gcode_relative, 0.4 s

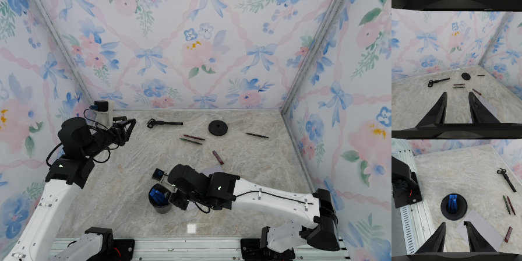R 147 58 229, 34 59 -73, 92 -38 12, 39. L 334 204 374, 85 -50 -18, -46 -86 21, 40. Camera -126 -18 888, 63 -1 -78, -1 -100 1

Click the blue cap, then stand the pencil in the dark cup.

T1 G91 G1 X0.6 Y0.8 Z-1.0 A-0.1 B0.1 C-0.1 S39.6
T2 G91 G1 X0.0 Y0.0 Z0.0 A0.0 B0.0 C0.0 S40.0
